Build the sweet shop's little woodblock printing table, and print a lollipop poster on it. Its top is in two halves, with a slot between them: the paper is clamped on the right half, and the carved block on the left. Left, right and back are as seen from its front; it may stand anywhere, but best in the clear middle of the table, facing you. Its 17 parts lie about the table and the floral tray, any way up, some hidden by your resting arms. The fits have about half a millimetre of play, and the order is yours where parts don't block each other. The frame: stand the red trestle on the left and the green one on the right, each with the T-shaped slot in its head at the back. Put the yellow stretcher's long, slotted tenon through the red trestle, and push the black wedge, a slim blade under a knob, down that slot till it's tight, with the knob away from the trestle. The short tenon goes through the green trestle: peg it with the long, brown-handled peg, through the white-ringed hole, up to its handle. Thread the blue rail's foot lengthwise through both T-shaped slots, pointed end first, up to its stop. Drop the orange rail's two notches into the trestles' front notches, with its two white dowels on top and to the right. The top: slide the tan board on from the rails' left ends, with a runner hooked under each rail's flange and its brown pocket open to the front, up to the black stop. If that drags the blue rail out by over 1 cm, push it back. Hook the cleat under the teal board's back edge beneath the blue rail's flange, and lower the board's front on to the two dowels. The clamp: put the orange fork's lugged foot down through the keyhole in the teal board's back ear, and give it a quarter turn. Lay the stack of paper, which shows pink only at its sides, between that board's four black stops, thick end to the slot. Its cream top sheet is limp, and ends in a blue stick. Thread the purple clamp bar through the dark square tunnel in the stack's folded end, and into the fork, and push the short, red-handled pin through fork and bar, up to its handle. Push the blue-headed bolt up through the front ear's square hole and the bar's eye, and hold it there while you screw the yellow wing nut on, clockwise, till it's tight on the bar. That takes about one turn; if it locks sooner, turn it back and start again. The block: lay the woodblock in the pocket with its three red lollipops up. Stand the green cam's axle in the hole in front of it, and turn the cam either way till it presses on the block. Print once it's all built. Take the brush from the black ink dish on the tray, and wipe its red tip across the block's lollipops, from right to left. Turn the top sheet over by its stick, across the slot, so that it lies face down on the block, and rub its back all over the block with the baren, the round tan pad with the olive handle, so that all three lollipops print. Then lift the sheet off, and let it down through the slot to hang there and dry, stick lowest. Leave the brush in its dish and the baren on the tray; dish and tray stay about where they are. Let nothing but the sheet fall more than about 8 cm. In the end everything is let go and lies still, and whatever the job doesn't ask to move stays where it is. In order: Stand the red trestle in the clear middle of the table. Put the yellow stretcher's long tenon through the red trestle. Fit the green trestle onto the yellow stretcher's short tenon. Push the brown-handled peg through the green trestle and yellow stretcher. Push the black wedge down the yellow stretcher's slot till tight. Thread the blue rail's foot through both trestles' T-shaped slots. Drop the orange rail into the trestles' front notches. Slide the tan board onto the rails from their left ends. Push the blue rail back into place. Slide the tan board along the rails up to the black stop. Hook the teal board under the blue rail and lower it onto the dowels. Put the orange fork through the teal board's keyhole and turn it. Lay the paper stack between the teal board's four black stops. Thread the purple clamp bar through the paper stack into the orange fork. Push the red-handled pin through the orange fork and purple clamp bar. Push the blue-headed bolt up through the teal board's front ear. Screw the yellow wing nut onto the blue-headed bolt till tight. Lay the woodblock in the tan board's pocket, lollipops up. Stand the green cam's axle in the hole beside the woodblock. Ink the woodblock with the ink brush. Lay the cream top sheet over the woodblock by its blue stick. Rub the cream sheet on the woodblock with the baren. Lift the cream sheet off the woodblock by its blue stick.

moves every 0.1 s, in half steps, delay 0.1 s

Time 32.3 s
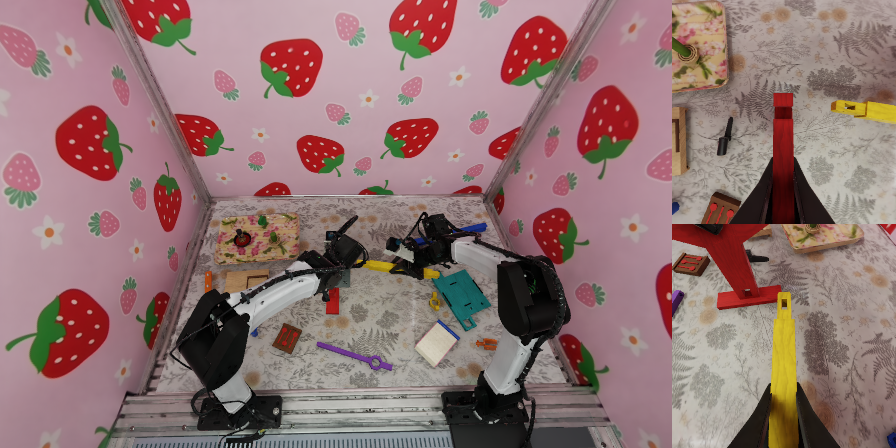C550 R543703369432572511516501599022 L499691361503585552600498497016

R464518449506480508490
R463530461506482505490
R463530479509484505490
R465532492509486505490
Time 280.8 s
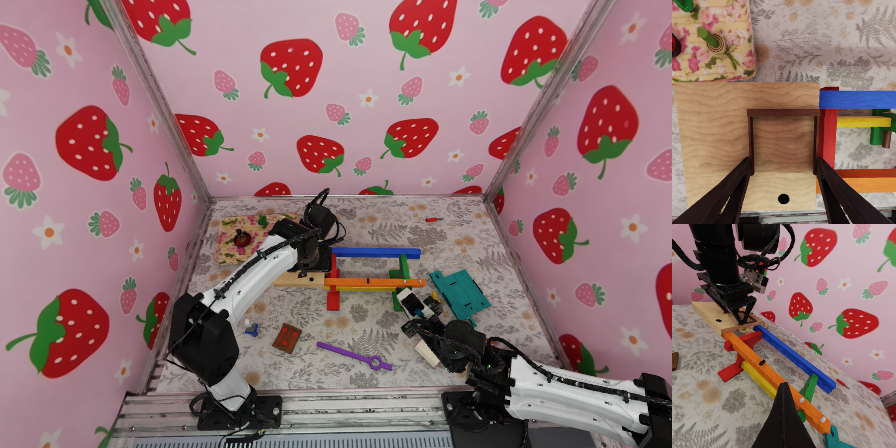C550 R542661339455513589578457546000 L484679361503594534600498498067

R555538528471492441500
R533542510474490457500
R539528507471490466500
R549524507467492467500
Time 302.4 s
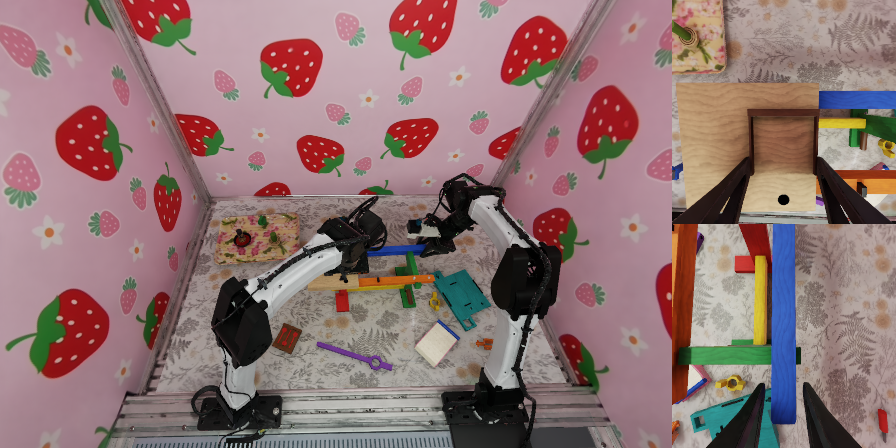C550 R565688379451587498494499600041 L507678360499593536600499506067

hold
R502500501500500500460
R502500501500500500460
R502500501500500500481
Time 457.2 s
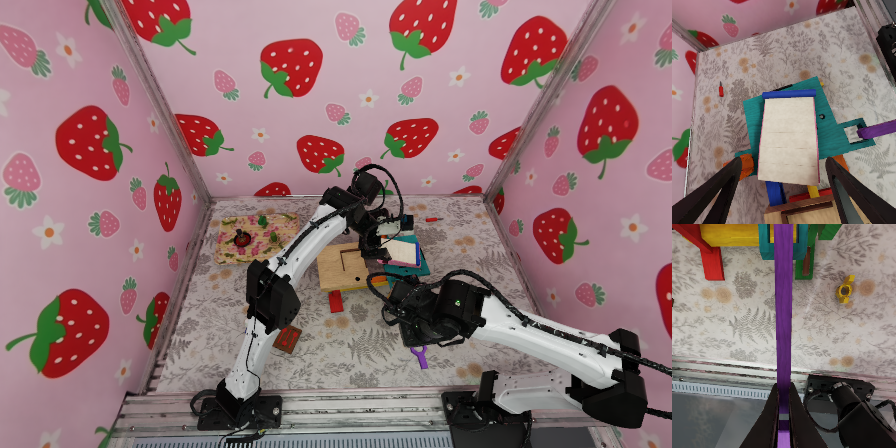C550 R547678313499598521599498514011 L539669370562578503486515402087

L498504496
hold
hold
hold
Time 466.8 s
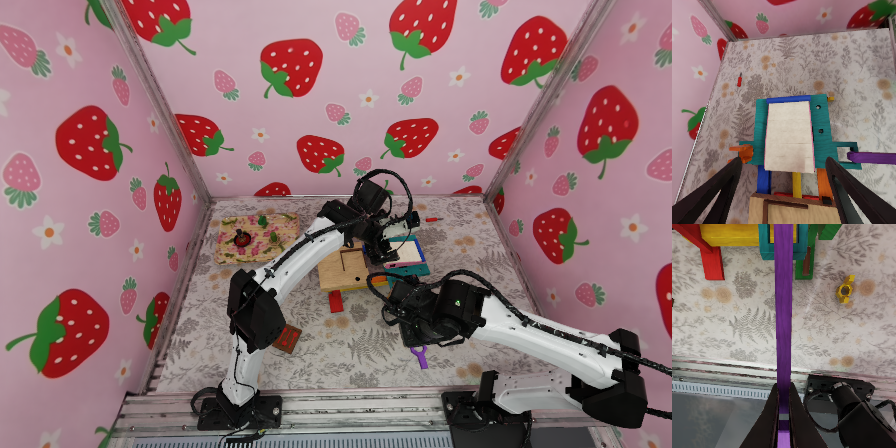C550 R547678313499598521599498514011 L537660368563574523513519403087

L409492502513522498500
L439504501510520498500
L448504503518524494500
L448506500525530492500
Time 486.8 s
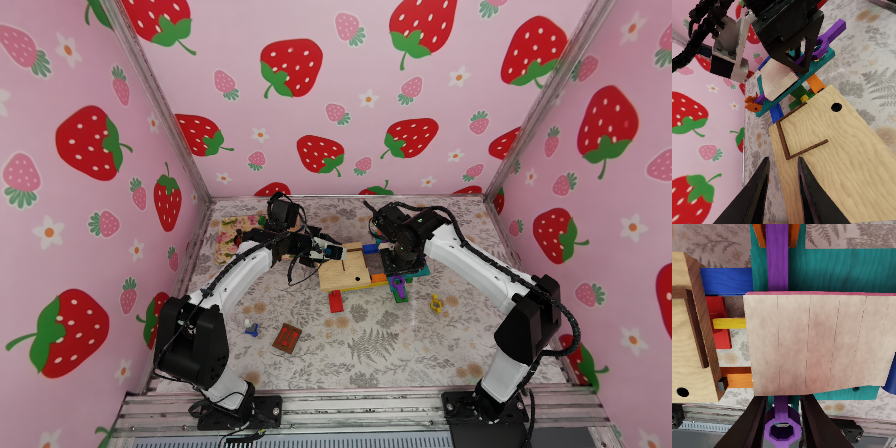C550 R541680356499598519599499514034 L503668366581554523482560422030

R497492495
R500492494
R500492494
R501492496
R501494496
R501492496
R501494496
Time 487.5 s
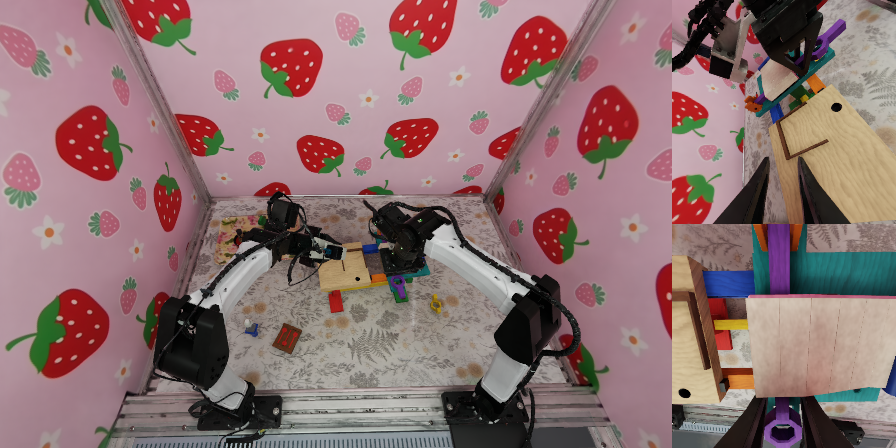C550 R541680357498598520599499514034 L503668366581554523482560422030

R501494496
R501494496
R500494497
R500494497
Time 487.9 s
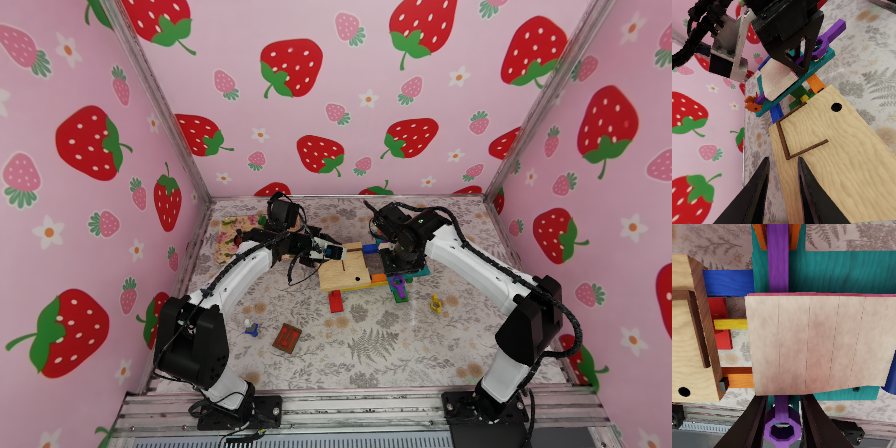C550 R541679356498598520599499514034 L503668366581554523482560422030

R500496497
hold
hold
hold
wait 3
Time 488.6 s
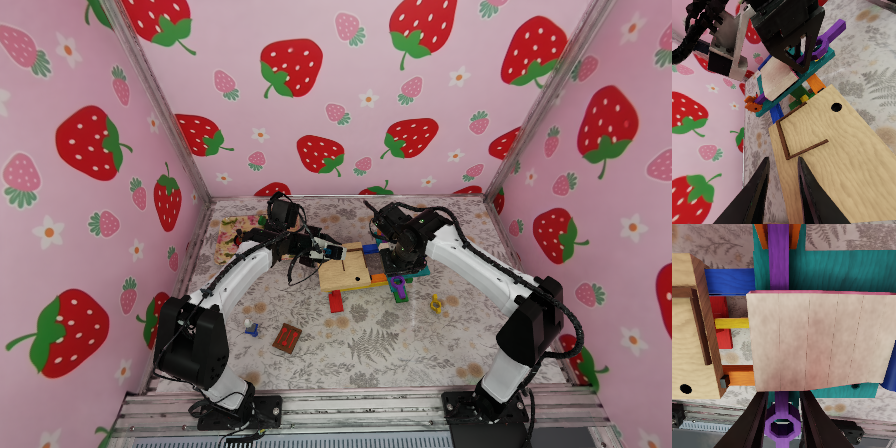C550 R541679356498598520599499514034 L503668366581554523482560422030

hold
R498470493
R497442485
R498418490502502504500
R505412494500506506500
R513428516501520511500
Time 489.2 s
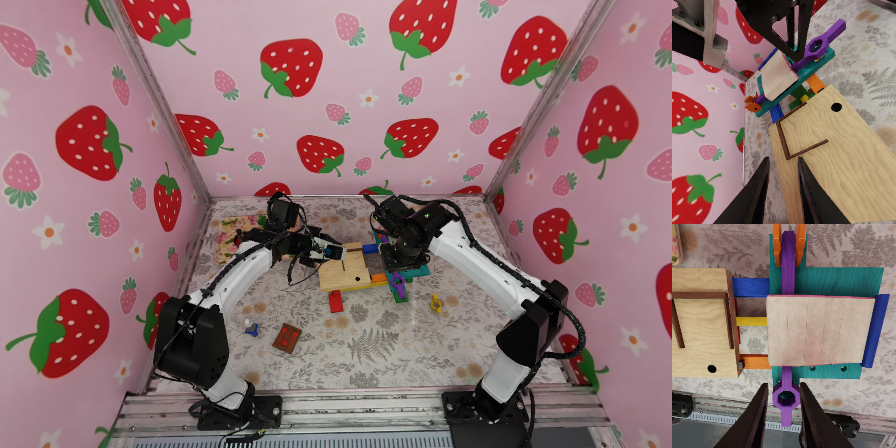C550 R540667355495597523599502515034 L503668366581554523482560422030

R516446537500530516500
R519470558500540518500
R520486572499544520500
R520502579498546521500
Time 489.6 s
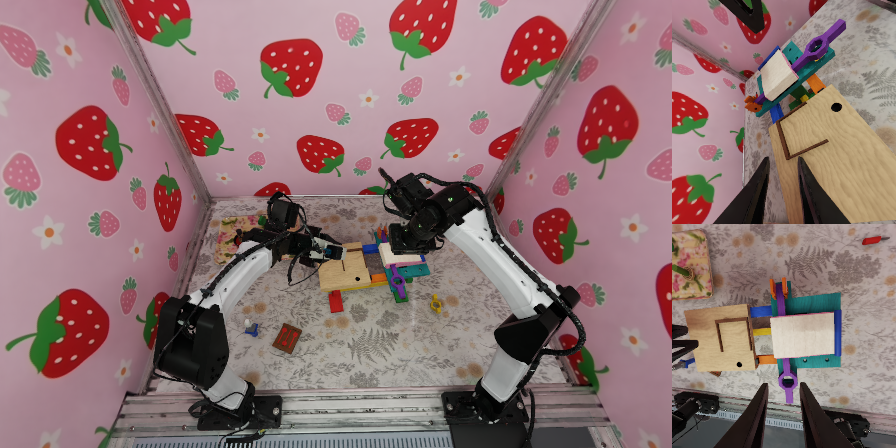C550 R543656361489595529599512501034 L503668366581554523482560422030

R517506585498546524500
R519516592498548524490
R518522599498548527490
R522534602499546526495
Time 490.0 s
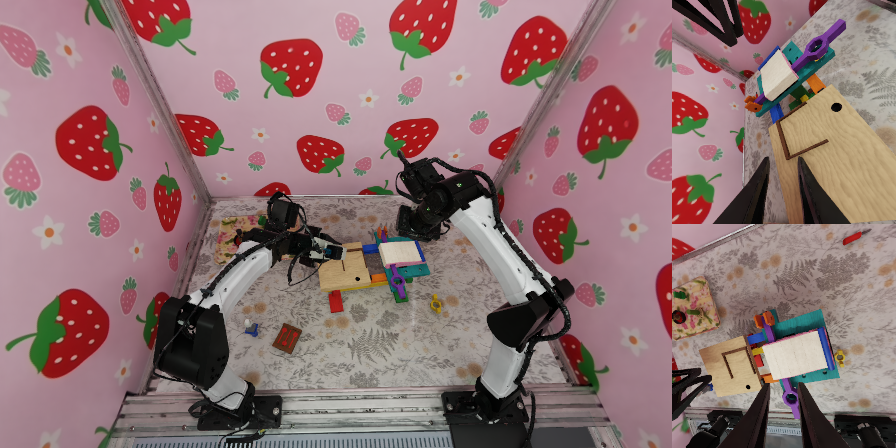C550 R547656372486594531595522478025 L503668366581554523482560422030

R523540603499546526500
R516534584500536521500
R517540585500534521500
R522542586502534520500
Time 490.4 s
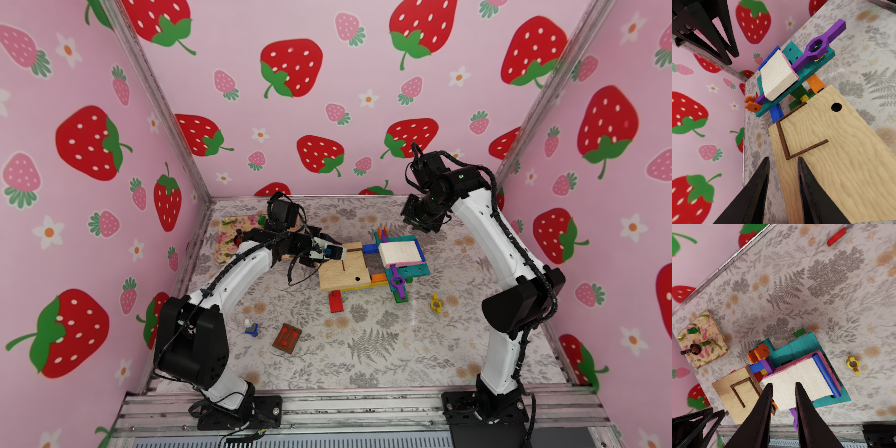C550 R552660382484593533587529460025 L503668366581554523482560422030

R524544586502532520500
R532554587500534518500
R533560585499534520500
R533564582497532519500
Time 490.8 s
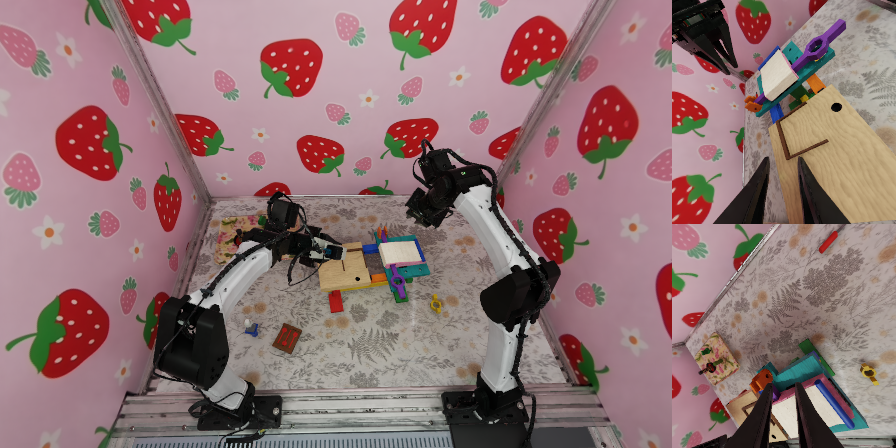C550 R557664392481591536576537447025 L503668366581554523482560422030

R538574582496532517500
R542578580496532517500
R544580579496532517500
R548582577496534517500
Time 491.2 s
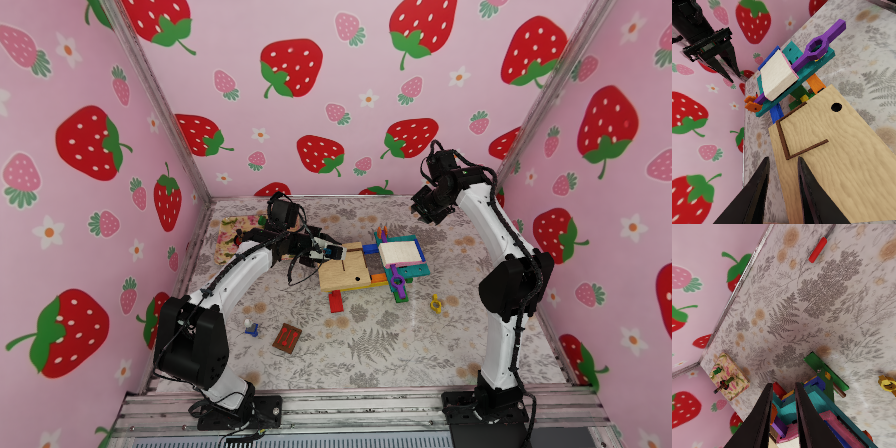C550 R564672402480591537564540435025 L503668366581554523482560422030

R549584575497532519500
R552586572497532519500
R554588569497532519500
R554586569499532517500
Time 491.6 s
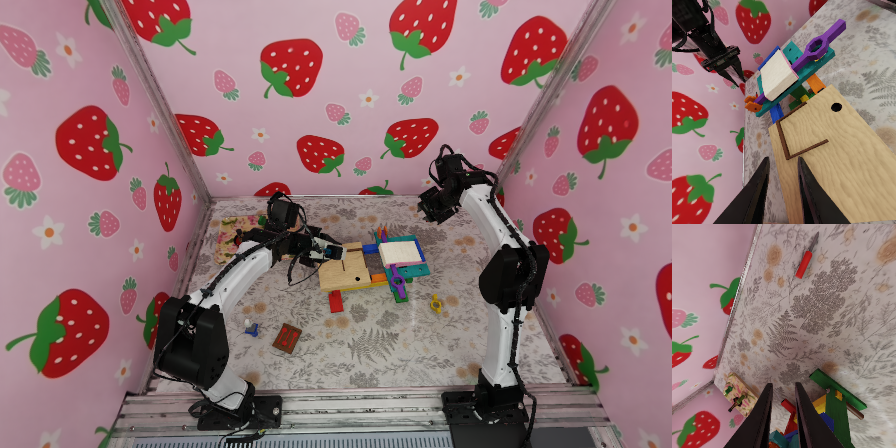C550 R572681410480590539550543425025 L503668366581554523482560422030

R554588566499532517500
R557590563499532517500
R561592562499532517500
R559588557499530517500
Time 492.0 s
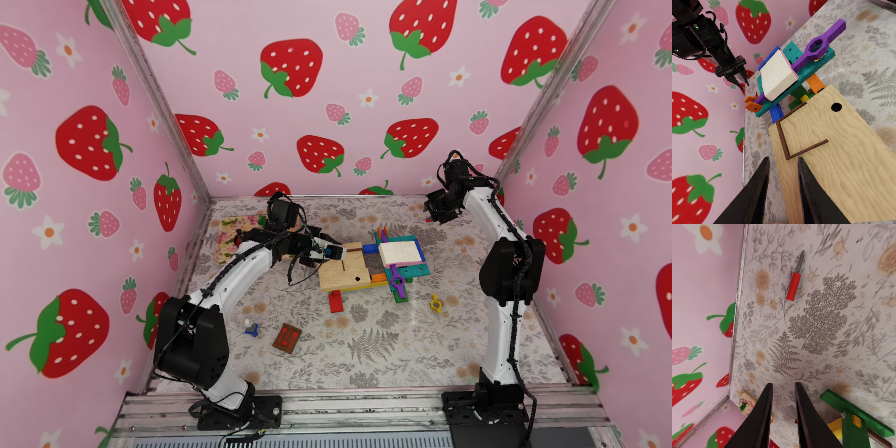C550 R580691418480589541535546418025 L503668366581554523482560422030

R545574546500522513500
R537564539501520511500
R532554537504516511500
R531554534501516511500
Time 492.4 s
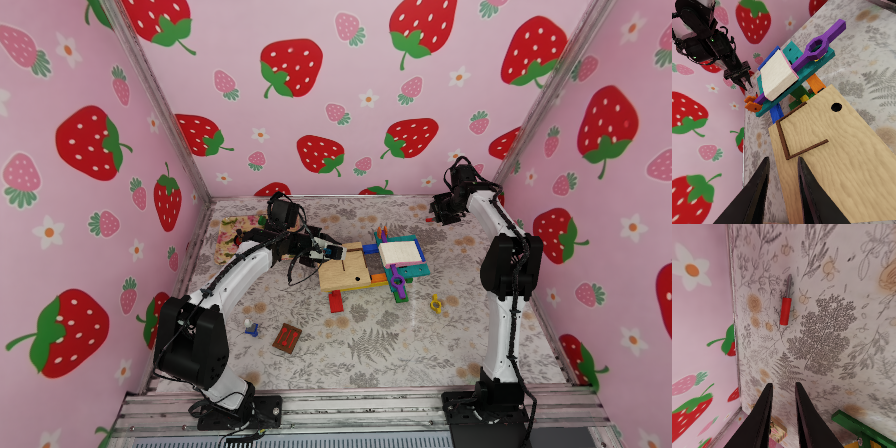C550 R585696422479588544525548416025 L503668366581554523482560422030

R534560531499514510500
R532562527498514509500
R528550526499512507500
R523542525502510507500
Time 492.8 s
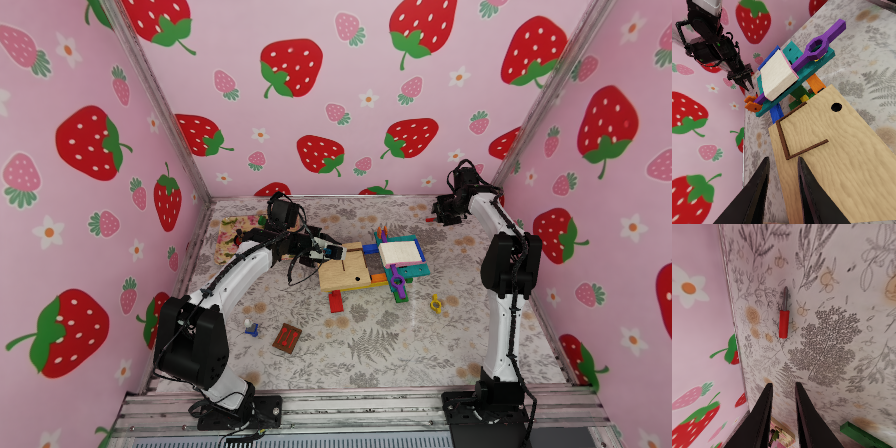C550 R589701425479587544518548414025 L503668366581554523482560422030

R523538525502508507500
R525540526503508505500
R525542523500510506500
R522538521502508504500
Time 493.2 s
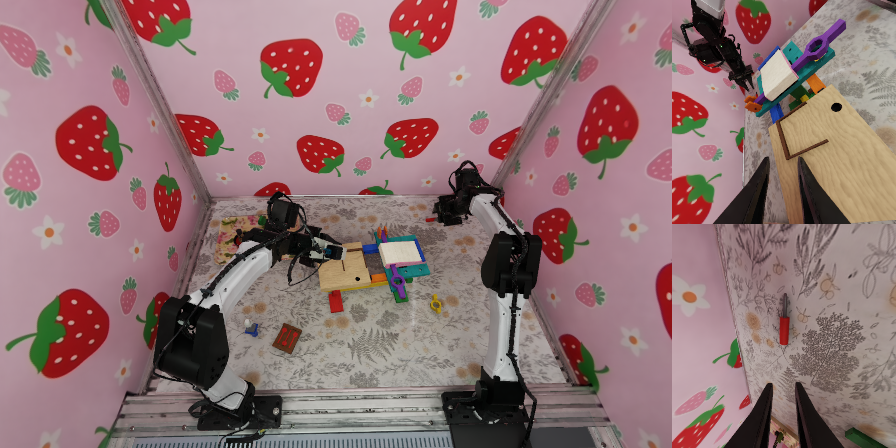C550 R591703426479587545515549414025 L503668366581554523482560422030

R516534519500506503500
R514530517
R513530516
R516530516
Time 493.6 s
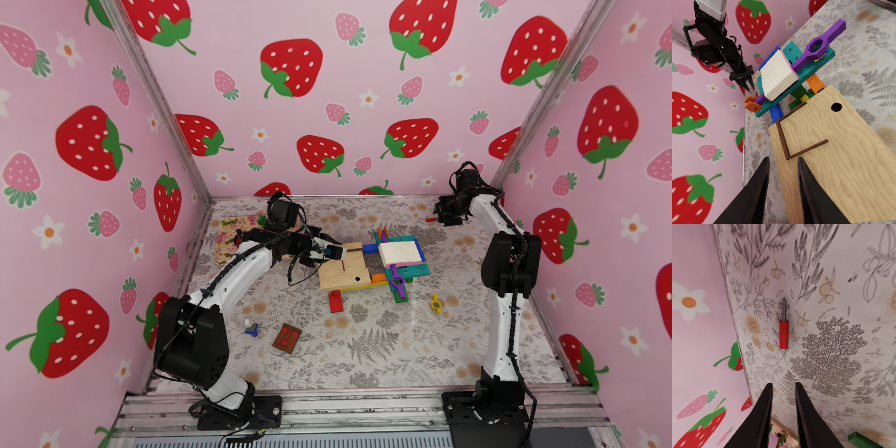C550 R591703426479587545514549414025 L503668366581554523482560422030

R514528517
R512526513
R509514508
R503500505
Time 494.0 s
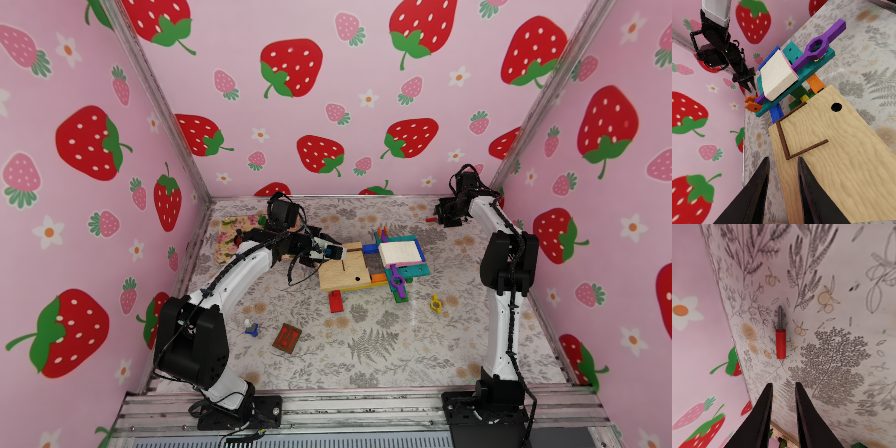C550 R593708428479587545512548413025 L503668366581554523482560422030

R499494504
R499494502
R500496500
hold
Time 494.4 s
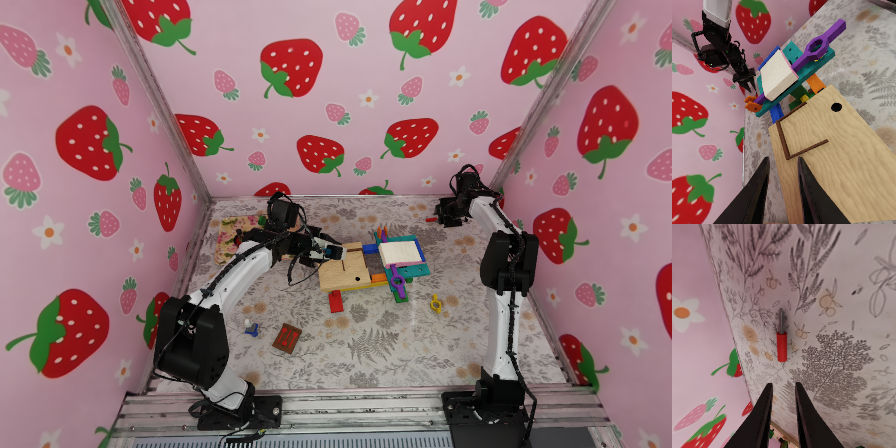C550 R593707428479586546512549413025 L503668366581554523482560422030

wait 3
R494516510
R487530518501500496500
R485542524
R488552521
R486550517500502494500
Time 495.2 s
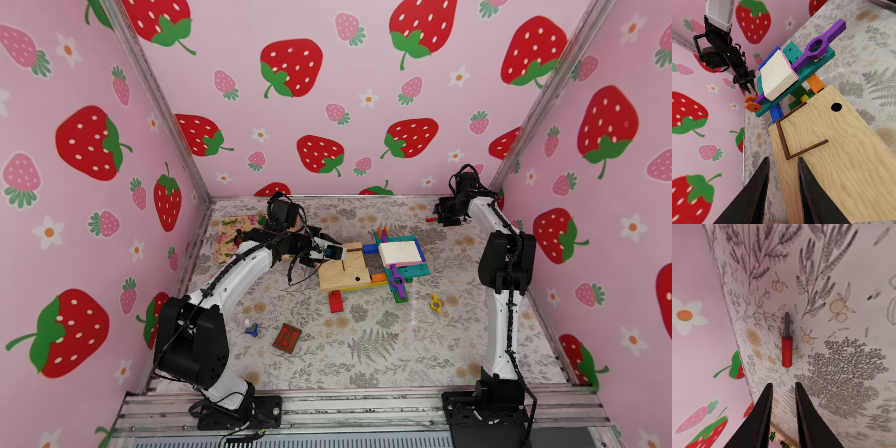C550 R593711431479586547511550414025 L503668366581554523482560422030

R484540516500500494500
R486530514501500493500
R489526509
R491528508
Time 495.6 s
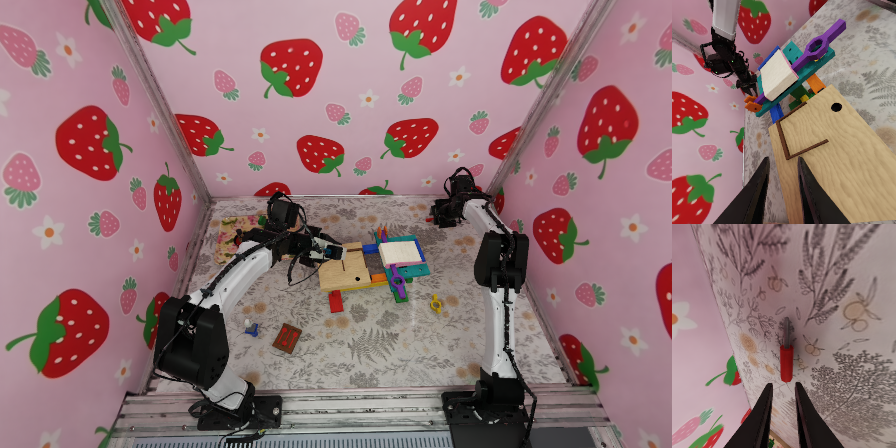C550 R591714434480586548512550414025 L503668366581554523482560422030

R491528508
R491530511
R491530508
R491524505
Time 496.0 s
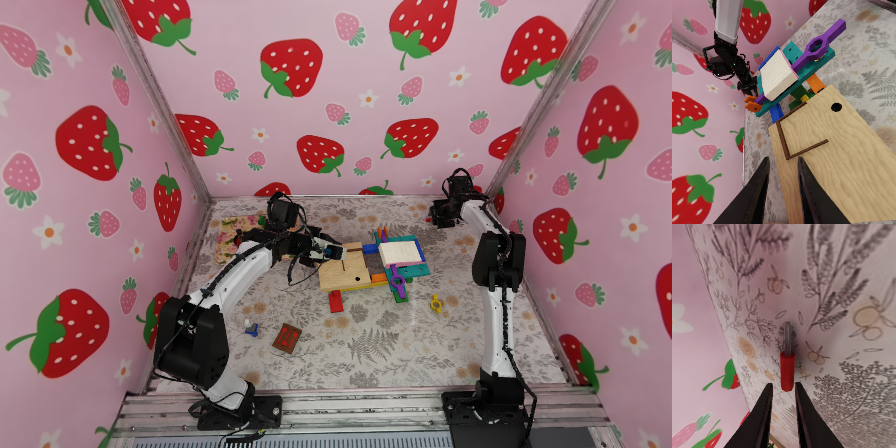C550 R591716435480586548512551415025 L503668366581554523482560422030

R492520501
R490514499
R491514498
R491514498
R491514498
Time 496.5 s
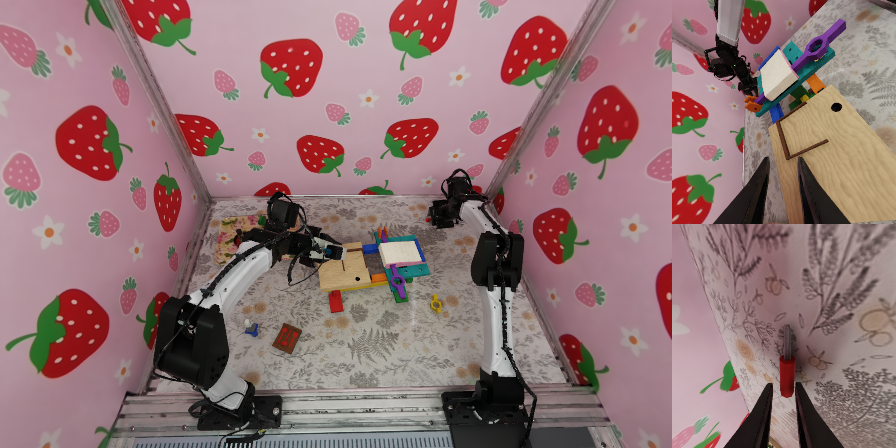C550 R591717435481586548512551415025 L503668366581554523482560422030

R491514498
R497514497
R500512497
R504506498
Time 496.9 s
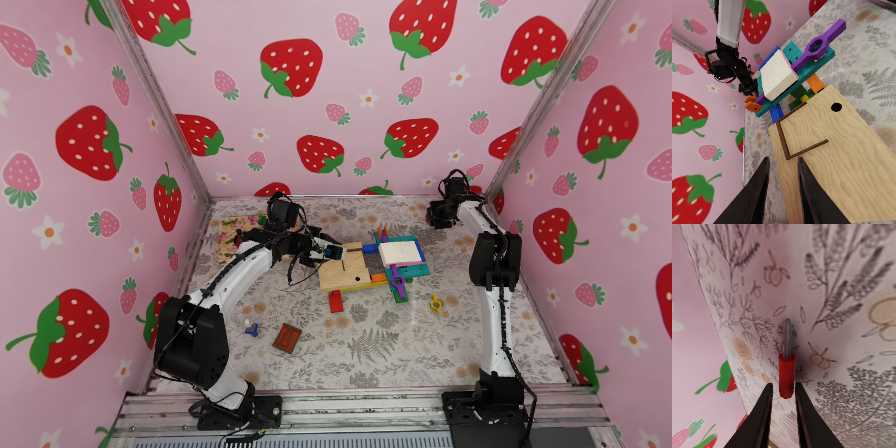C550 R590719435482586547513550414025 L503668366581554523482560422030

hold
hold
hold
R501500498499502502475
R501500498499502502475
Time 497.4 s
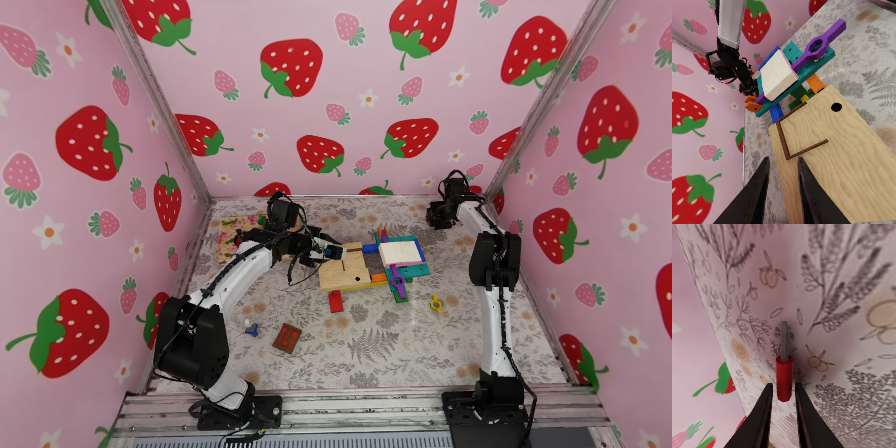C550 R590719435482586547513550414014 L503668366581554523482560422030

R501500498499500502487
R501500498500500500487
R501500498500500500487
R500484497
R500470497
R500454497
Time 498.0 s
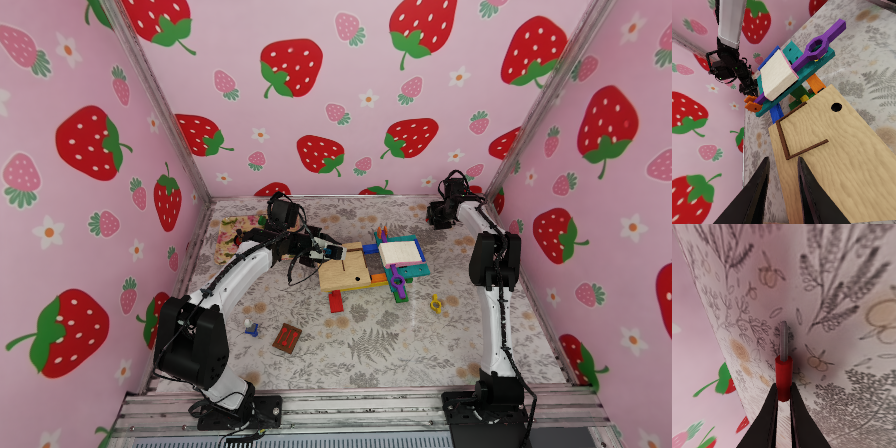C550 R590719435482587547513549414014 L503668366581554523482560422030

R500442500
R500450500
R500468494
R501486490
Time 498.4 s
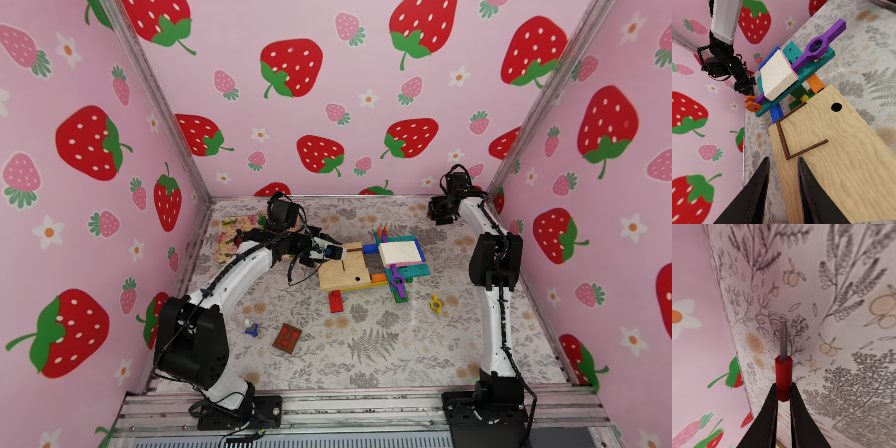C550 R590713436482586548513551415014 L503668366581554523482560422030

R501490490
R501488493
R500488494
R498486496
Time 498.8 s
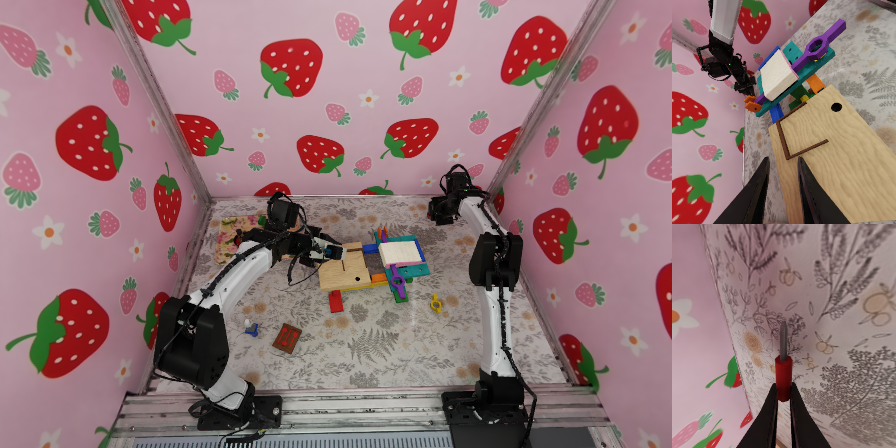C550 R590713435482587547513549414014 L503668366581554523482560422030

R500486497
R500486500
R502484501
R500484500
R499484502
R499486502
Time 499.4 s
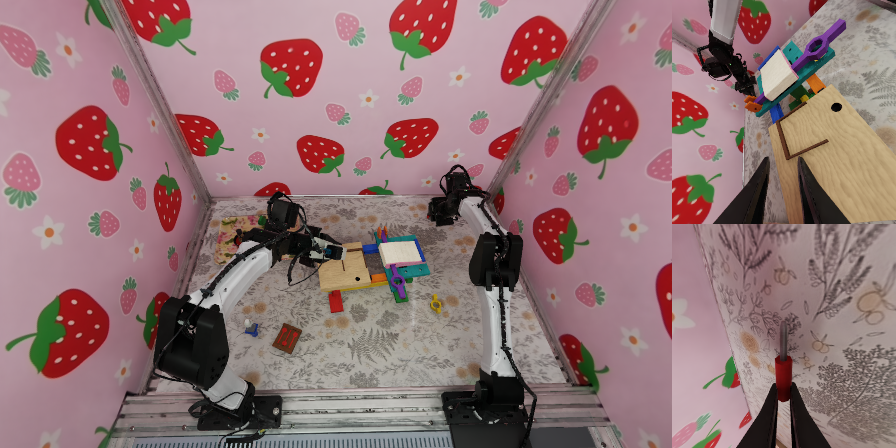C550 R590713435482587546513548413014 L503668366581554523482560422030

R502488501
R502494501
hold
R500504500
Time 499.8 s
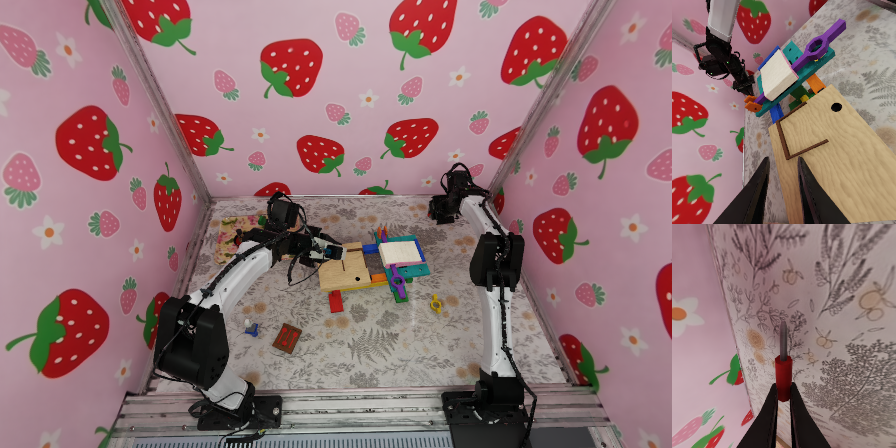C550 R590711435482586547513550414014 L503668366581554523482560422030

R500504500
R500504500
R500504500
R500504500
R500504500
hold
R500504500
R492496494501486490490
R485488487501472483490
R480480483503460474490
R474468481506452471490
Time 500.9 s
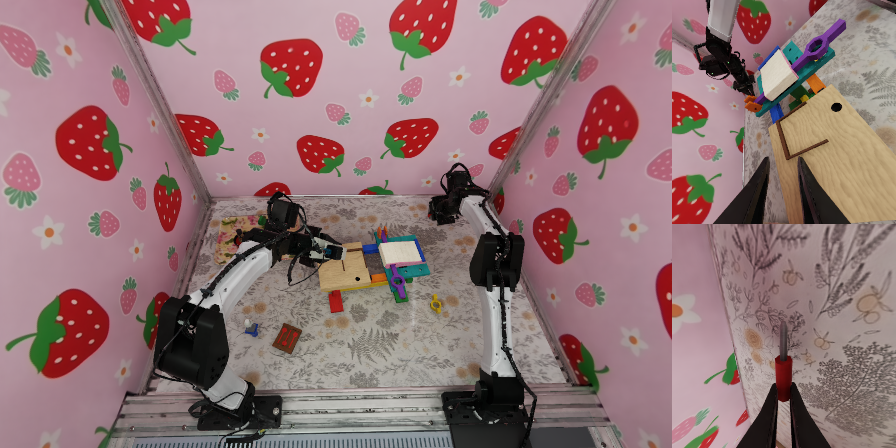C550 R590712434483588545521548415014 L503668366581554523482560422030

R473456482509448471490
R473452482510446469490
R478456479509446468490
R480460478507446467490
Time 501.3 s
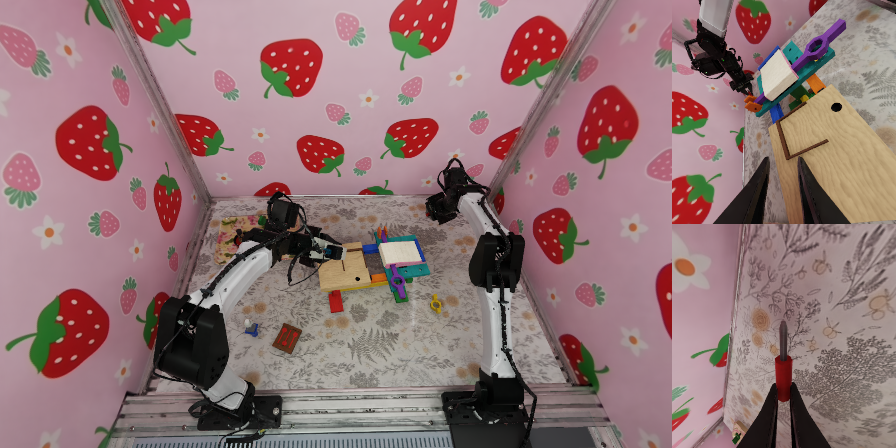C550 R586705432483588545546547425014 L503668366581554523482560422030

R478464476506446468490
R479464475506444468490
R481460476506444468490
R482454477507444470490
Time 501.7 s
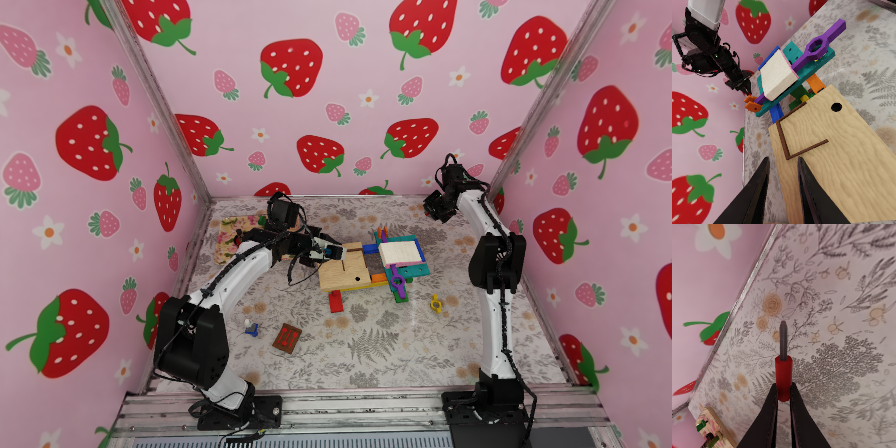C550 R584701428485589542569540440014 L503668366581554523482560422030

R481450479509444468490
R480446480510444469490
R479442482512444471490
R480440480512444471490
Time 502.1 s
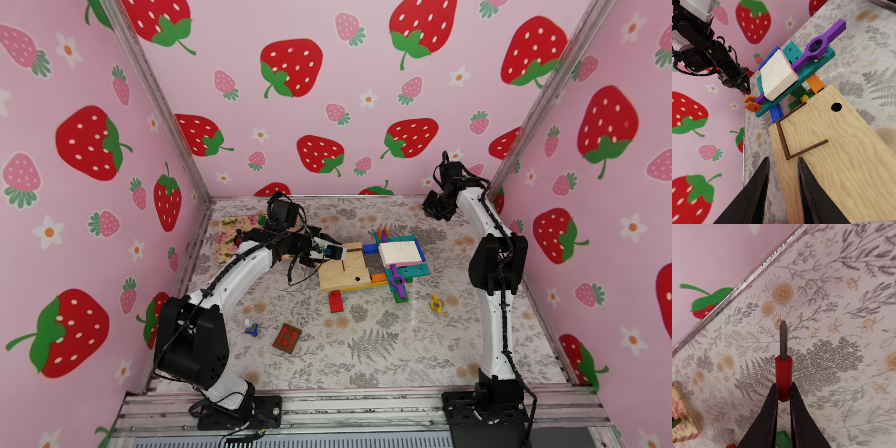C550 R582697424487591540587530460014 L503668366581554523482560422030

R481442482512444471490
R483444480512444471490
R481446479510444472490
R480446478510444472490
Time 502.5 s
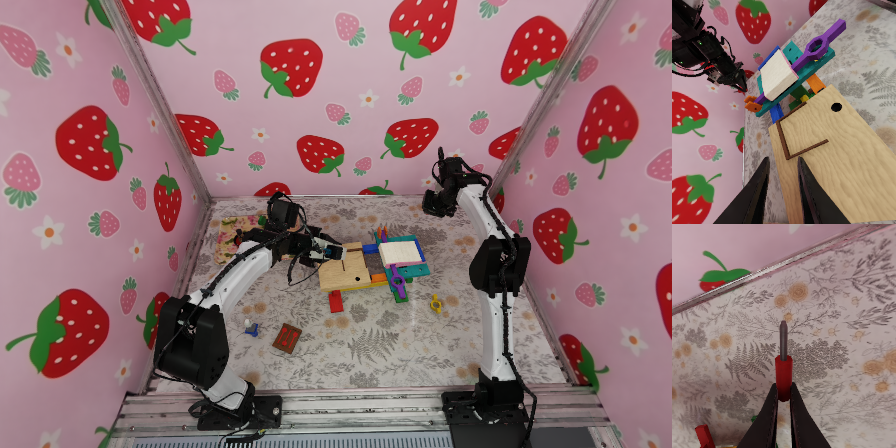C550 R580691421488591540597519484014 L503668366581554523482560422030

R481448476509444471490
R481450476509444471490
R481452476508444472490
R481452473508444472490
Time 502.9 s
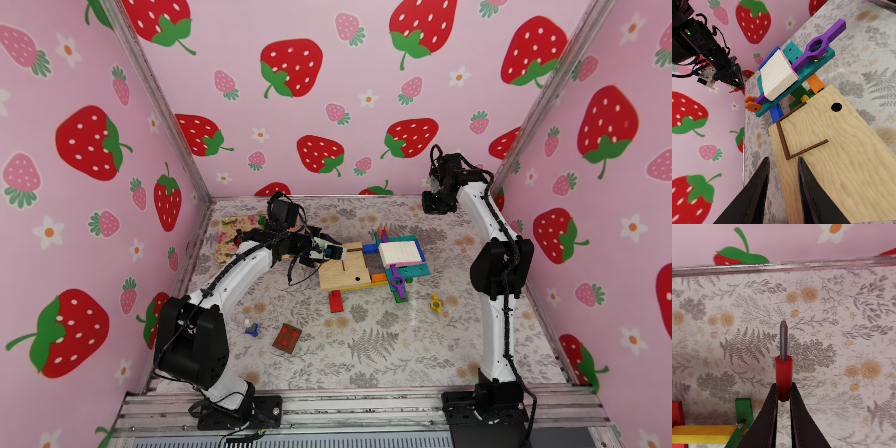C550 R578686418490592539599507509014 L503668366581554523482560422030

R481452473508444472490
R482454472506442474490
R480458470506442474490
R482460472506442474490
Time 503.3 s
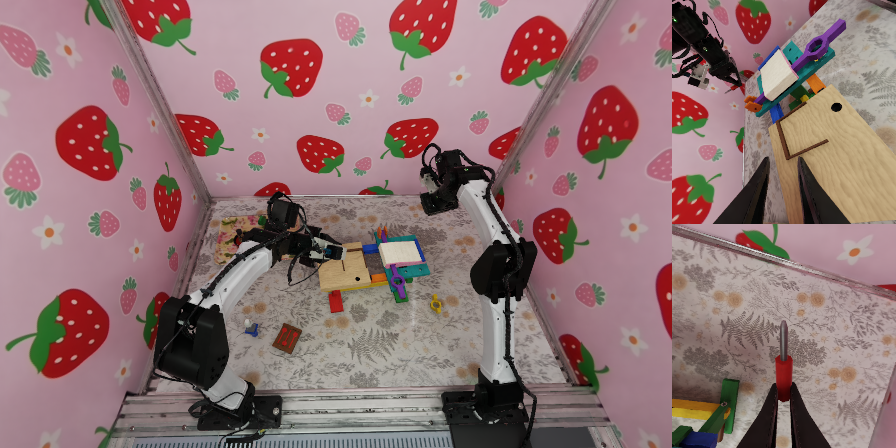C550 R576681414492592538594494534014 L503668366581554523482560422030

R480462470503444474490
R480468468503444474490
R479474466501442474490
R479474466501442474490
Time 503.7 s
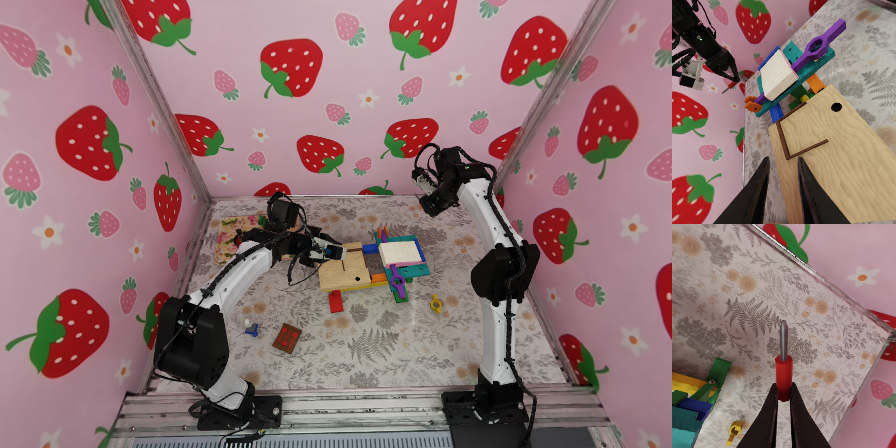C550 R574676410493592538581483556014 L503668366581554523482560422030

R480478465499442476490
R480480465499442476490
R480482465499442476490
R480484462498444475490
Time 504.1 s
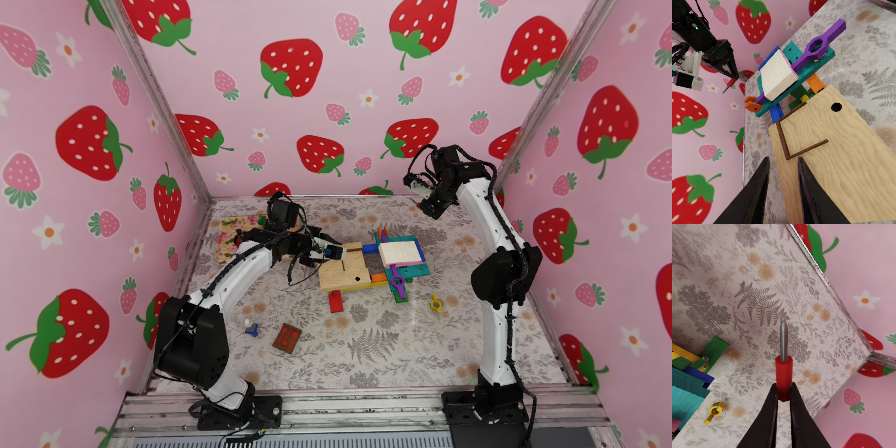C550 R572673406495593537561474575014 L503668366581554523482560422030

R478490461495444475490
R477496462494442476490
R478500461494442476490
R479502459492442478490
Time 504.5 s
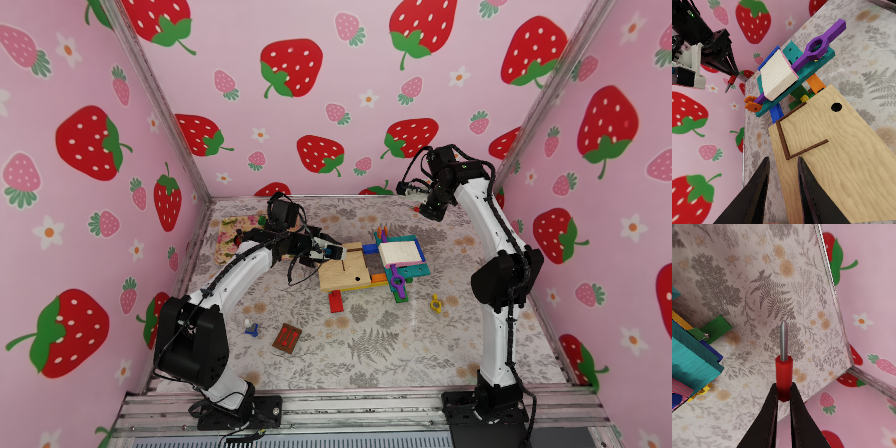C550 R569671401497594535536469588014 L503668366581554523482560422030

R478502461491442477490
R477504462492442478490
R475508461490442478490
R477510459490444478490
